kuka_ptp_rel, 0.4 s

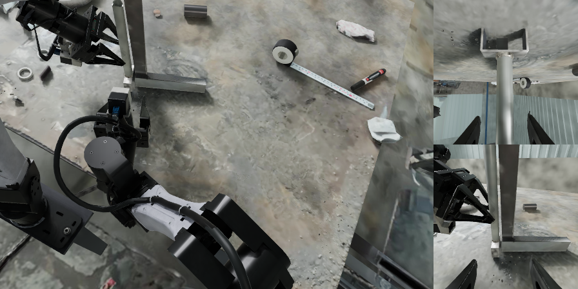R joints 76 139 84 48 50 5, 269 242 112, 90 43 -9, 44 -90 0, 55. L joints 25 106 70 -51 52 -94, 362 325 116, 37 -69 -62, 88 47 1, 49. Camera 2 -3 716, 42 6 -91, 46 -88 15

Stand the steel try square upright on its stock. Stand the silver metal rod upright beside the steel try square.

R: GRIP(55.7)
L: PTP_REL {A1 1.18, A2 0.46, A3 0.65, A4 -1.40, A5 -0.31, A6 1.84}
L: GRIP(49.8)
